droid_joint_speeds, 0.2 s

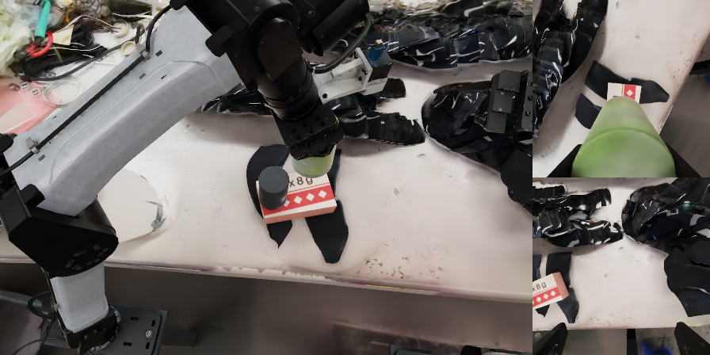R joints 3 85 101 -82 -2 4, 313 -281 299, 41 5 -91, -1 -100 -6, 94. L joints -46 114 129 -85 6 16, 290 -24 261, 16 -31 -94, -89 -45 -1, 67. Camera 6 -11 699, 42 9 -90, 14 -99 -3

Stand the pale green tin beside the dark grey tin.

[0.00, 0.00, 0.00, 0.00, 0.00, 0.00, 0.00, -0.04, 0.05, -0.38, 0.35, 0.00, -0.02, 0.51]
